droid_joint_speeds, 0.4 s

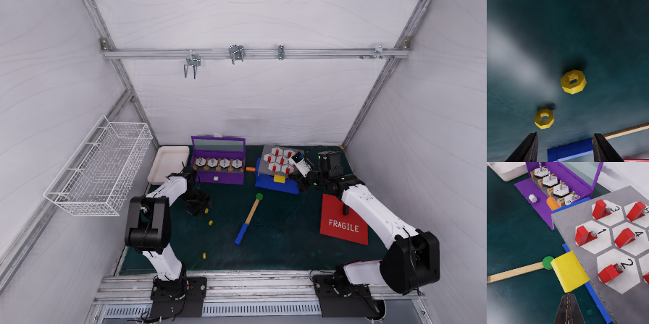R joints 14 79 63 -26 -27 -24, 361 -141 228, 55 60 -58, 74 -68 0, 0. L joints -3 100 65 -55 20 -56, 294 231 63, -2 -35 -94, 80 -56 19, 44. Camera -133 64 887, 66 -1 -75, -2 -100 0

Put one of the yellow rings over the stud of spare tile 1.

[0.00, 0.00, 0.00, 0.00, 0.00, 0.00, 1.00, -0.02, 0.05, -0.01, 0.00, -0.01, -0.01, 0.52]
